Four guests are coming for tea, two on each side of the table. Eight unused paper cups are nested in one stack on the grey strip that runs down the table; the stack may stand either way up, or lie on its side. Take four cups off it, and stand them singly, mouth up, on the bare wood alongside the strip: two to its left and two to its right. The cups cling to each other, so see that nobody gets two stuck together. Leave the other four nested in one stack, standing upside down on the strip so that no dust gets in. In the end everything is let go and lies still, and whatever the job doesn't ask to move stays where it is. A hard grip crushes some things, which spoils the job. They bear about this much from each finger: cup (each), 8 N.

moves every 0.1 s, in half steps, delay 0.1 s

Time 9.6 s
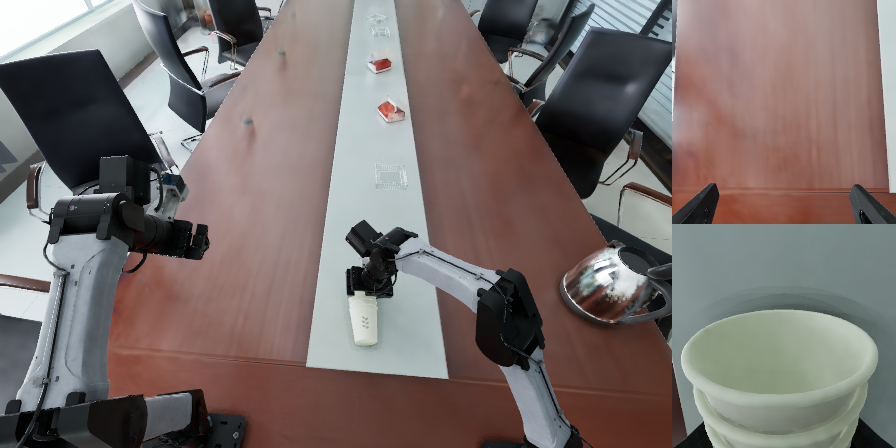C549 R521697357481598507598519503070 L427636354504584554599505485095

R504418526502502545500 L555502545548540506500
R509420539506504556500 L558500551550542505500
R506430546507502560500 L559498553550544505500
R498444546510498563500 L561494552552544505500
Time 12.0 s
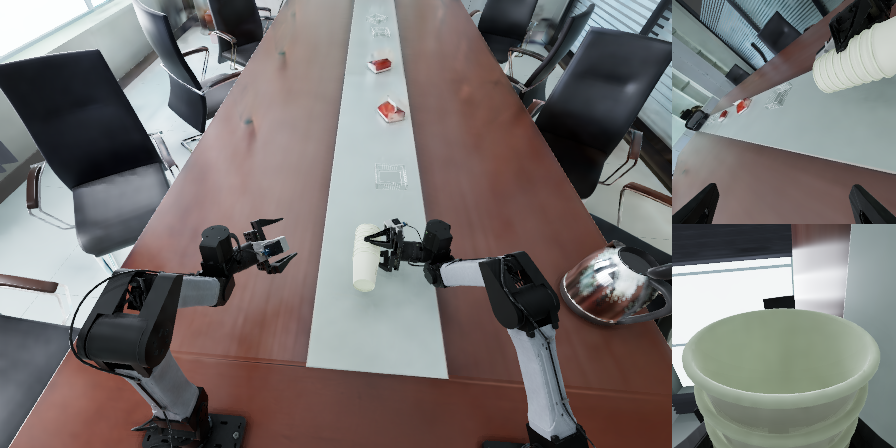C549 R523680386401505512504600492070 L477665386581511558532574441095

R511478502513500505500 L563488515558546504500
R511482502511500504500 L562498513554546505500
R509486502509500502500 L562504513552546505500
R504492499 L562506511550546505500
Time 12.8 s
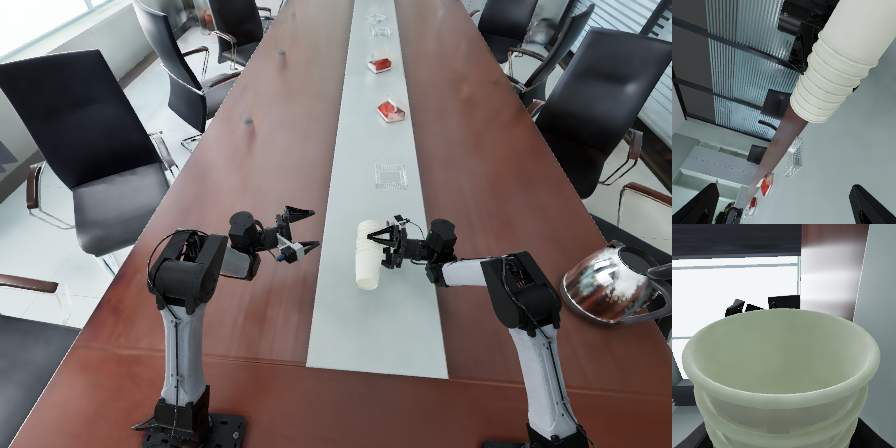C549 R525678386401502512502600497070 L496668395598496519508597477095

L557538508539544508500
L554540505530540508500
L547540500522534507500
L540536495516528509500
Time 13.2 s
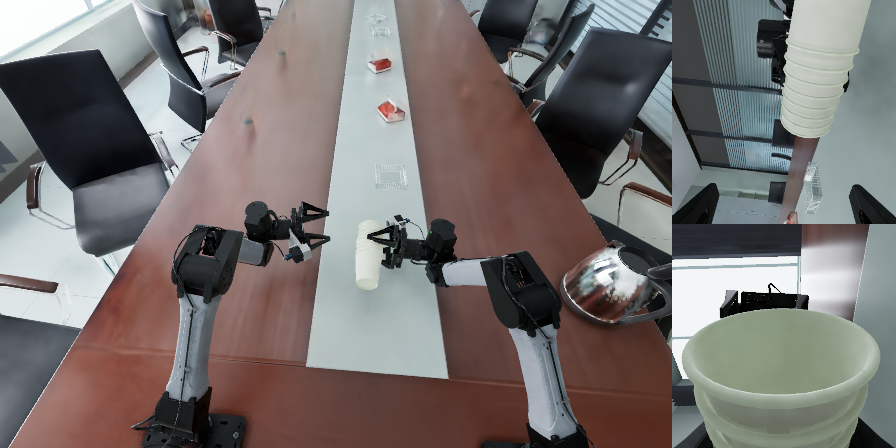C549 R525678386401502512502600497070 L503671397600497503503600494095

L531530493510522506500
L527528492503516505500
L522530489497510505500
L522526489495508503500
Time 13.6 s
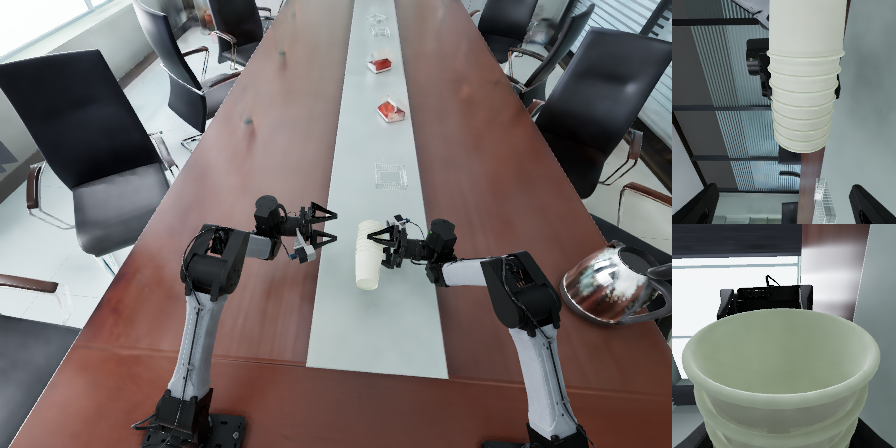C549 R525678386401502512502600498070 L507672396600499495501600502095

L522522489495506503500
L523520491495504503500
L523518493495504503500
L518518496492504502500
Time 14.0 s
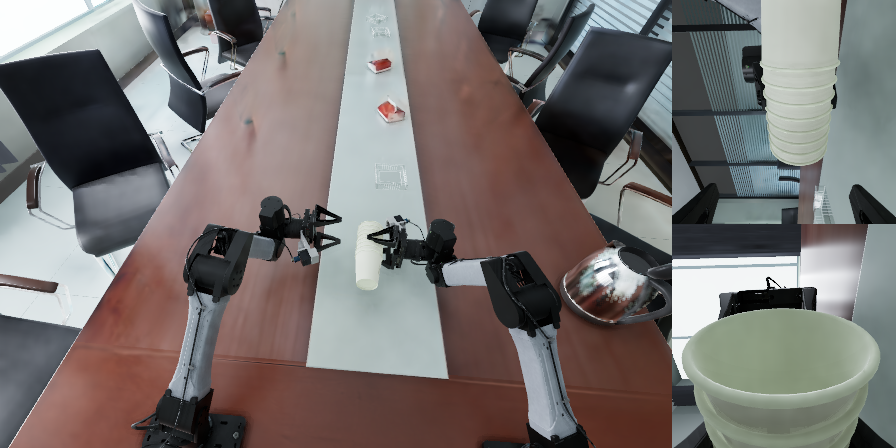C549 R525678386401502512502600497070 L510674394600500492500600502095

L510514500492502502500
R500496502 L507514503494500501500
R500496502 L504514501492500502500
R500496500 L504514501492500502500
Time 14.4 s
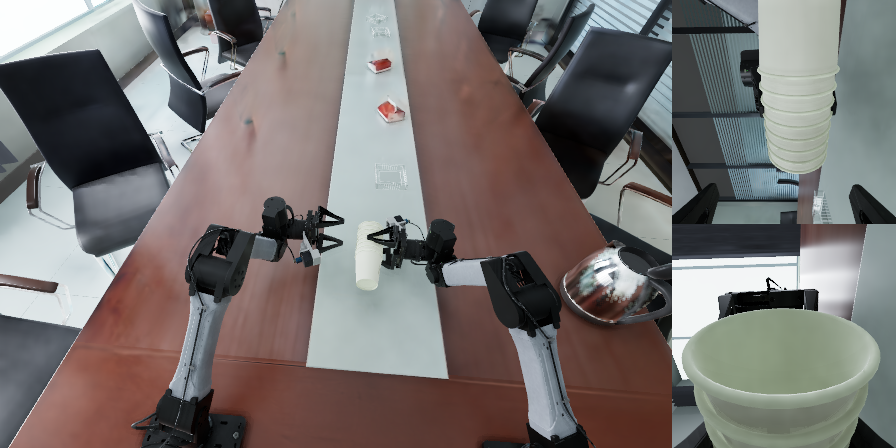C549 R525678386401502512502600497070 L511674394600500492500600502095

R500496500 L505514503492500502500
R500496500 L505514503492500502500
R500496500 L502512502494500501500
R500496500 L502504502
R500496500
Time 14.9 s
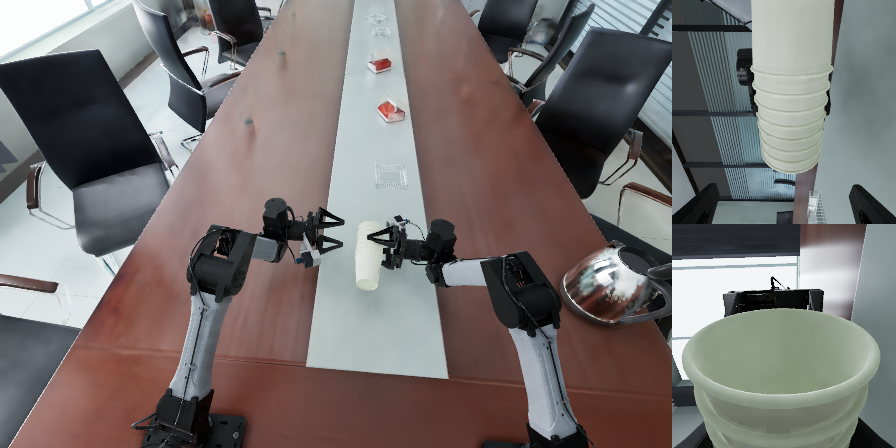C549 R525678386401502512502600497070 L511676394600500492500600500095

R500496500
R500496500
R500496500
hold
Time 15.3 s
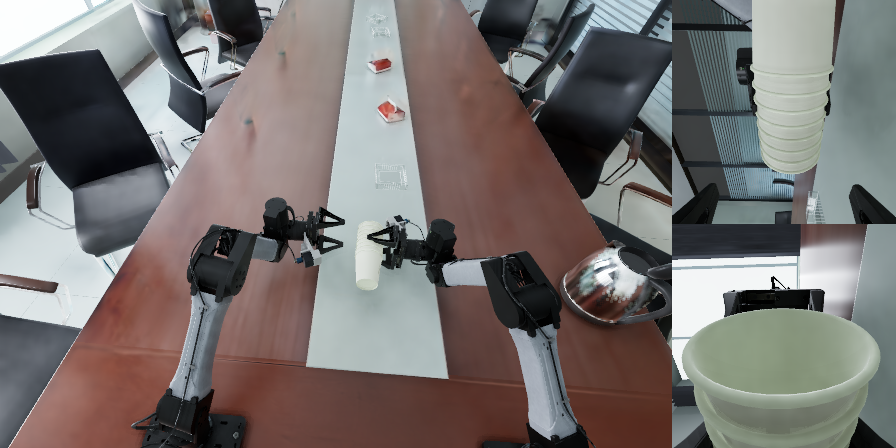C549 R525678386401502512502600497070 L511676395600500492500600499095

hold
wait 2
L529504492496510501500
L554506484494520501500
L559508479492522502500
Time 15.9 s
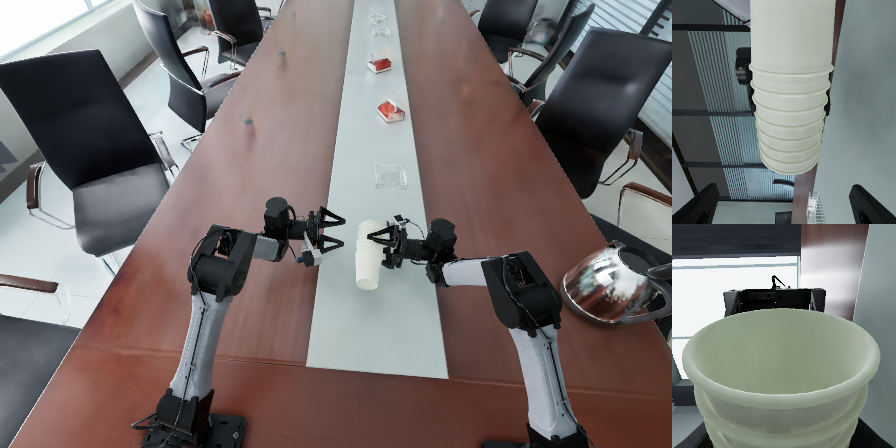C549 R525678386401502512502600497070 L514675395599500490500600500095

L556512477492516502500
L542512485492506502500
L535508492
L525504501
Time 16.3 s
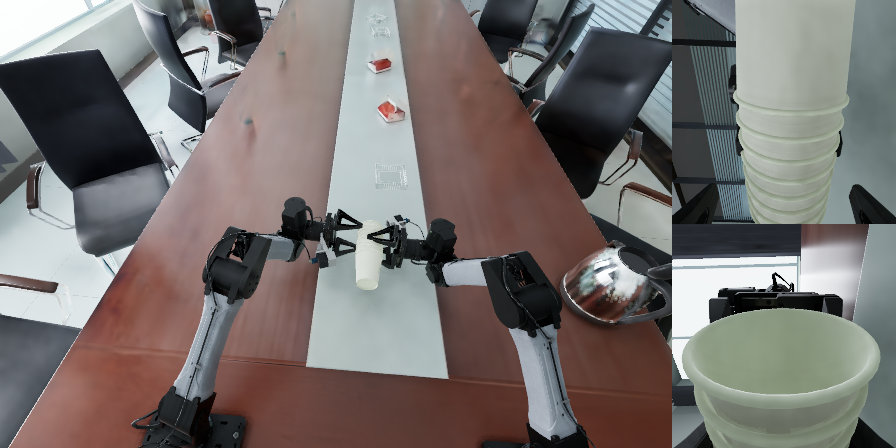C549 R525678386401502512502600497070 L524676391598500482499600497095

L523502501
L519504502
L518506500
L520508498
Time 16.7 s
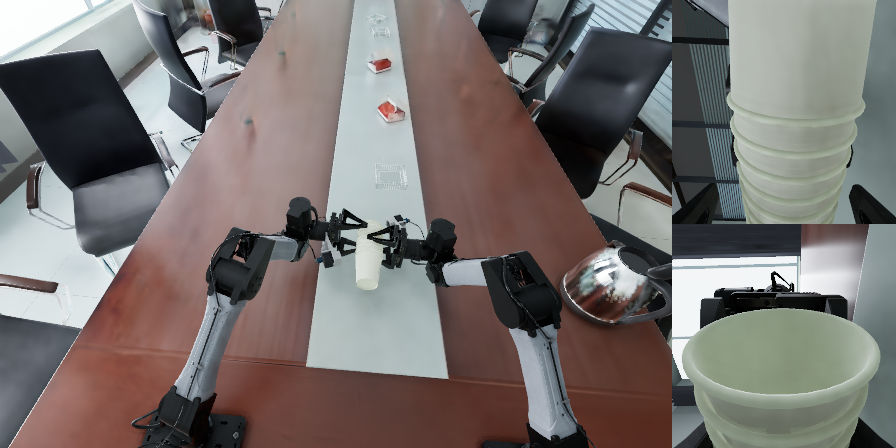C549 R525678386401502512502600497070 L528676391599500483499600497095

L520506498
L518506500
L515504501
L507504503
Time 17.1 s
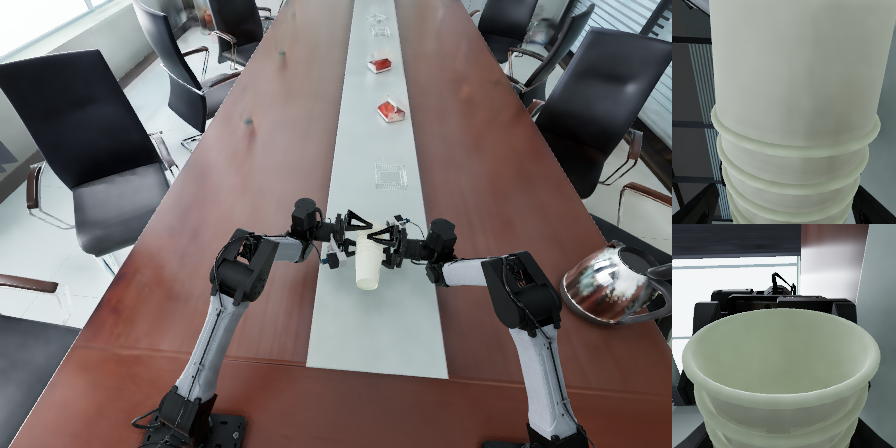C549 R525678386401502512502600497070 L530676391599500483499600496095

L502504502
L498504502
L498504502
L498504502
L498504500
L498504500
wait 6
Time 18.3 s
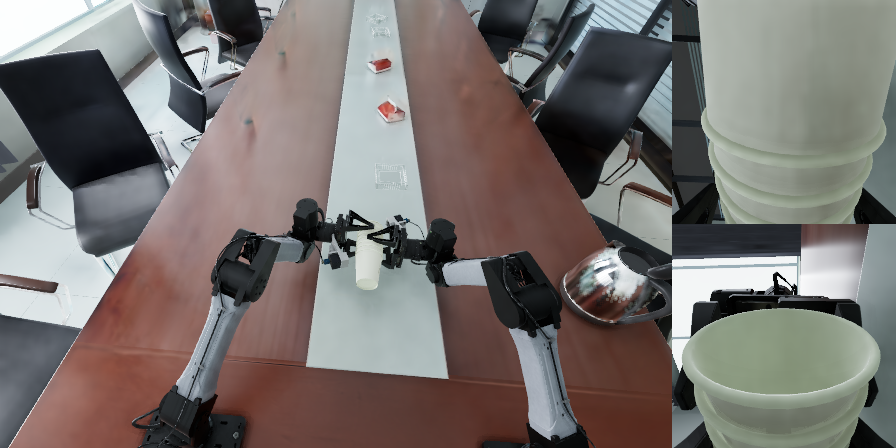C549 R525678386401502512502600497070 L531676391599500483499600496095

L500502500500500500479
L500502500500500500479
L500502500500500500488
hold
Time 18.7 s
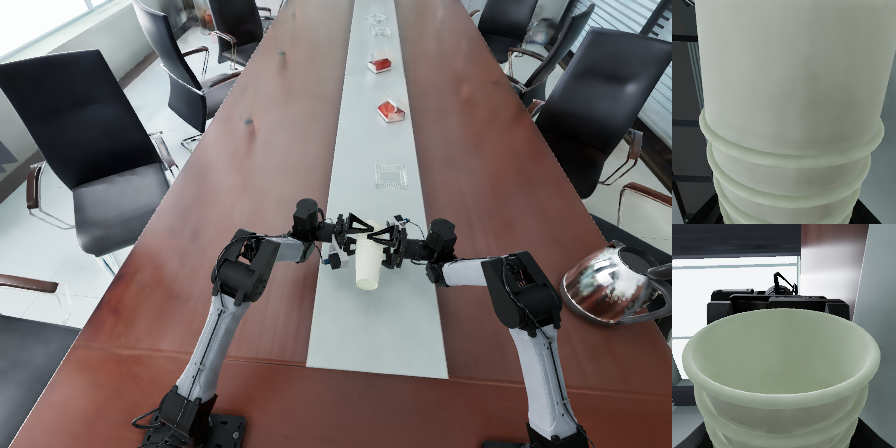C549 R525678386401502512502600497070 L531677391599500483499600496074

hold
hold
L500498500500500500494
L500498500500500500494
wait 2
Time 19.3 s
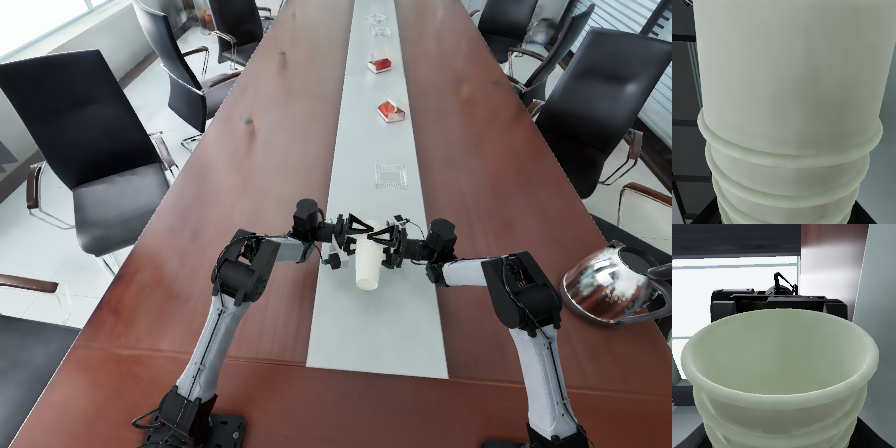C549 R525678386401502512502600497070 L531677391599500483499600496070

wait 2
R498492490 L499500506
R494482481502500502500 L498500511
R488482466 L492500528
R482482457 L487498544
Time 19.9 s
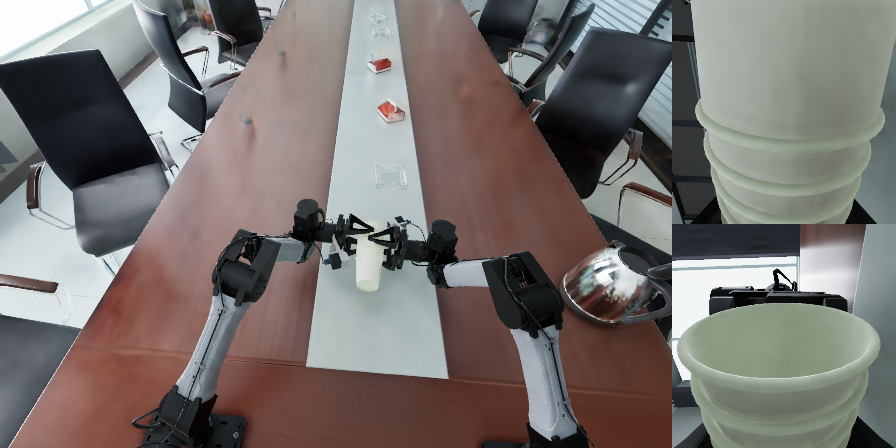C549 R525677383401503512502600496070 L532677393599500483499600496070

R481484449 L488500556
R481486451 L485502554
R487490458 L489504545
R492492473 L493504526
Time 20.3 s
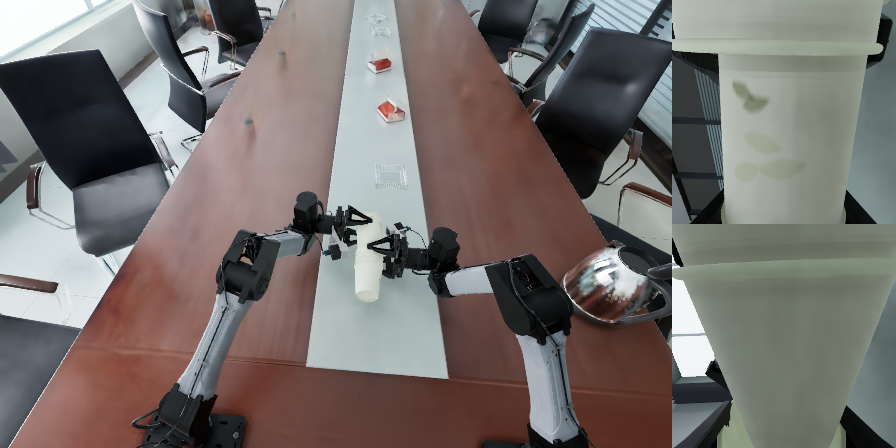C549 R523676375401502511502600497070 L531677401599500485500600497070

R496496482 L500502518
R497500486 L501502516
R499502486 L502498518
R499504486500502500500 L501500516
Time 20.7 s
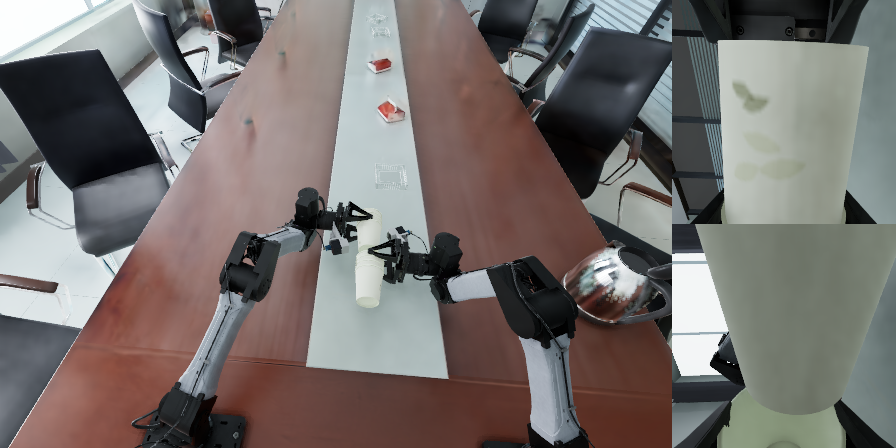C549 R524676373401502512502600498070 L532677404599500485499600497070

R499502486 L501502514
R499500486 L501502516
R497500488 L501502512
R494498493 L499500506
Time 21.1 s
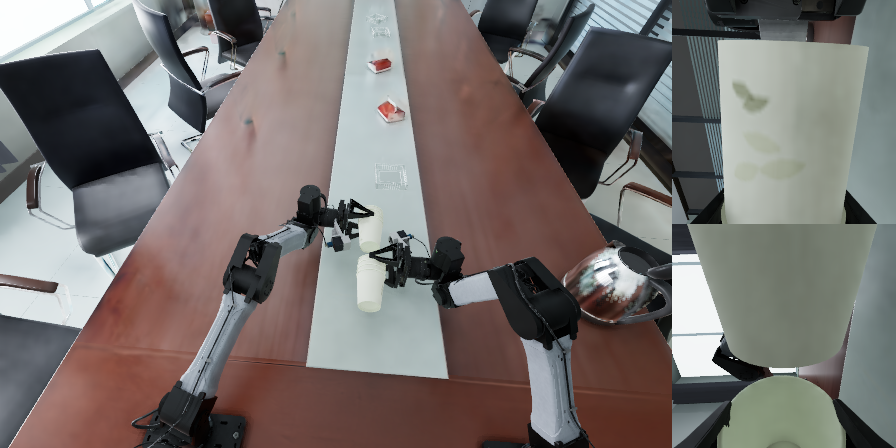C549 R525677370401502512502600497070 L533677407599500485499600497070

R493498497
R494498499 L496498499
R494498499 L496496499
R494498499 L496496499
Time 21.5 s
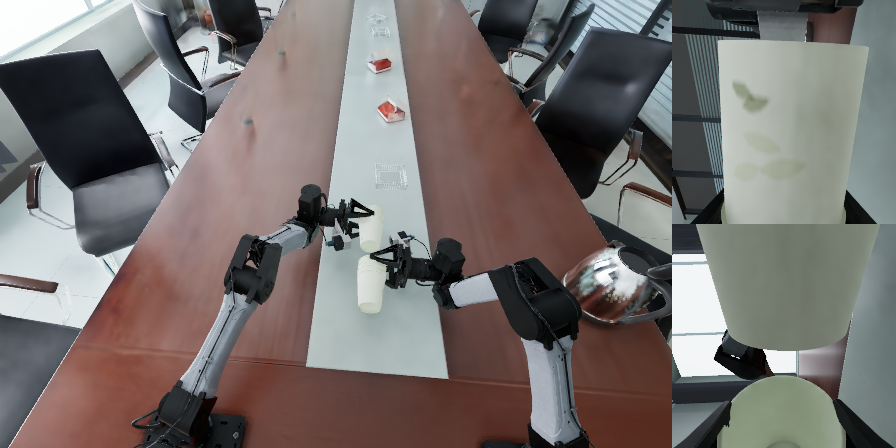C549 R525677370401502512502600497070 L533678407599500485499600495070

R494498499 L496496499
R496498499 L496498501
L496500501
L497502503
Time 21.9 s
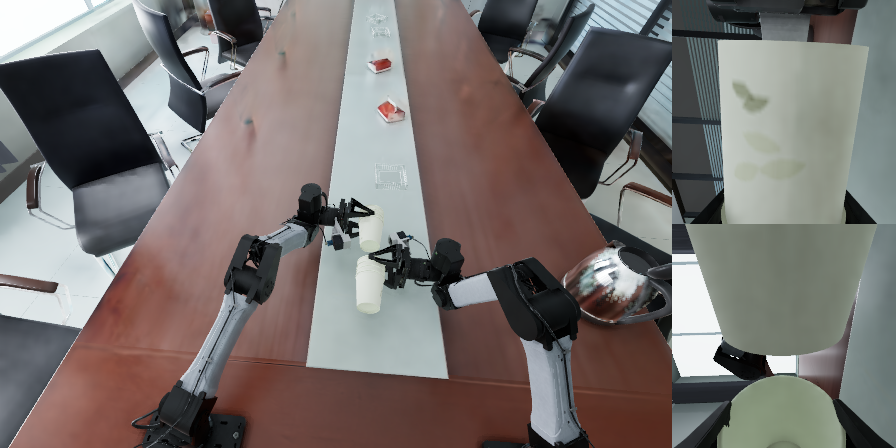C549 R524677370401502512502600498070 L533677407599500483499600496070

hold
hold
hold
hold
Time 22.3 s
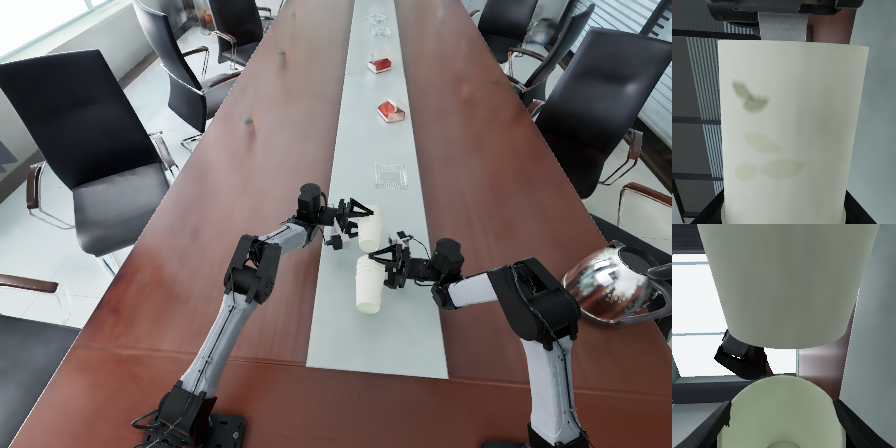C549 R524677370401502512502600498070 L532677407599500483499600495070

hold
R500532500501500496500 L502500502499496504500
R500562498502500491500 L503502503498494509500
R500590498503500487500 L503502505497492513500
R500602498514498481500 L508514500491490523500
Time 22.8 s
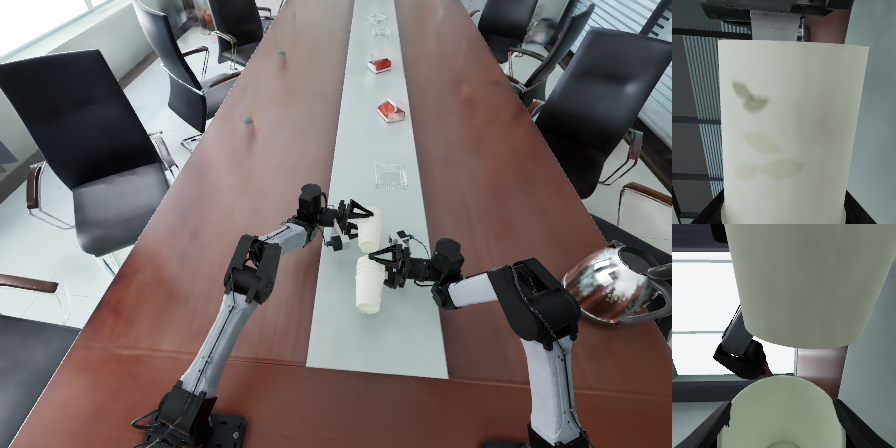C549 R524678370401502513503600503070 L532681407599503484495600492070

R502608498524498476500 L512520497484490532500
R501576496536498476500 L515506493479488535500
R499546494544498478500 L516486490478486538500
R497520484549496481500 L513484487469484535500
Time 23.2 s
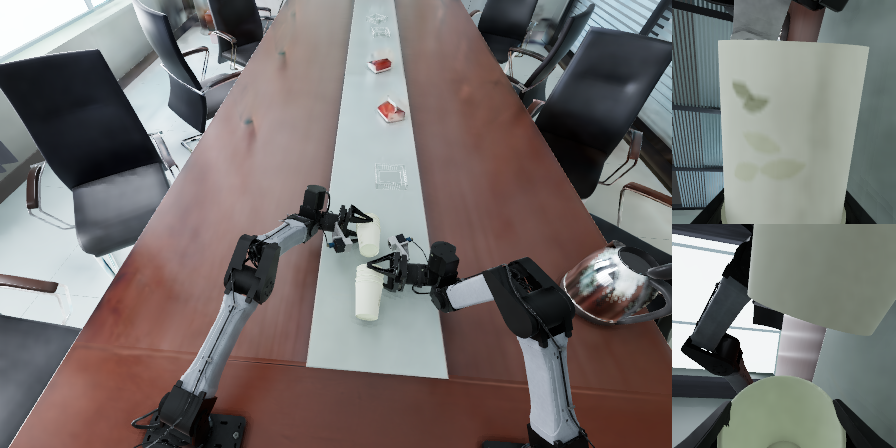C549 R524687370401510514513597521070 L533690409597520490478595477070

R496496474552496485500 L512478489466482530500
R495472468557494488500 L507468496461480519500
R495460466559494489500 L505462503459476511500
R495468468557496490500 L506458507454476504500
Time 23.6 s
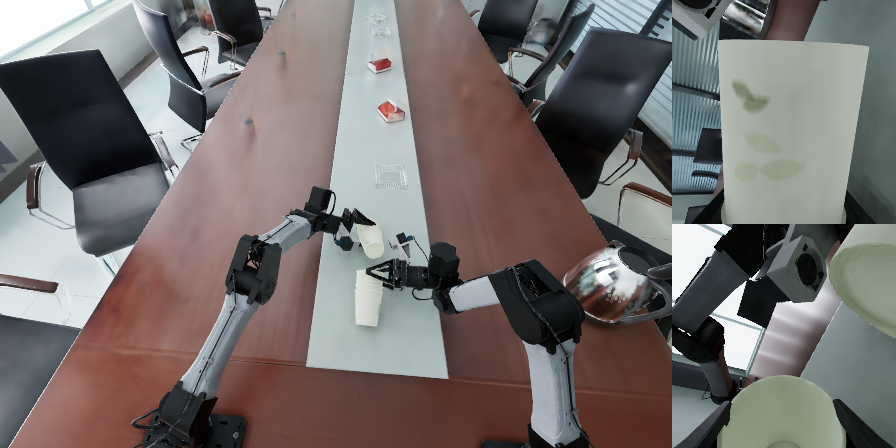C549 R524682366402511515516588545070 L533692408596528493471587459070

R497480466555496490500 L508456508452474498500
R497492470553496488500 L508456510452474494500
R496494472553496490500 L508458508451472492500
R498492480556498492500 L508458510451474490500
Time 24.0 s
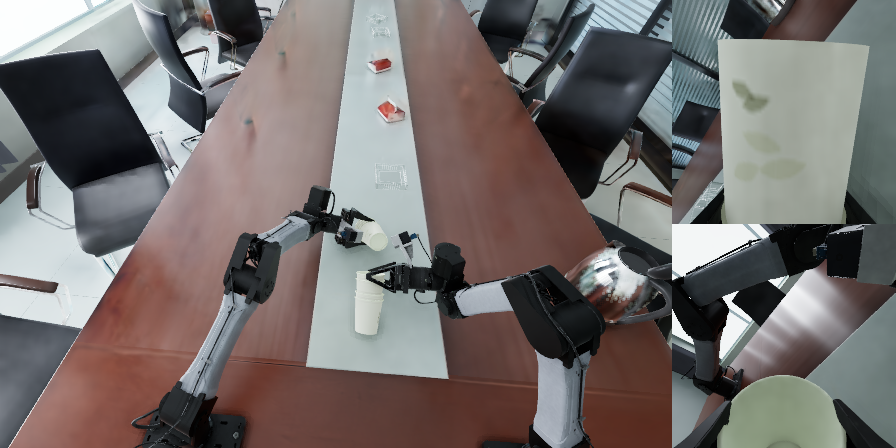C549 R523676361402510515517572567070 L533691410596526498478575437070

R499492484558498493500 L508462508448474489500
R500498492560500493500 L510462508450476484500
R503504497560502493500 L509464504449476482500
R504512501562504493500 L509470502449478481500
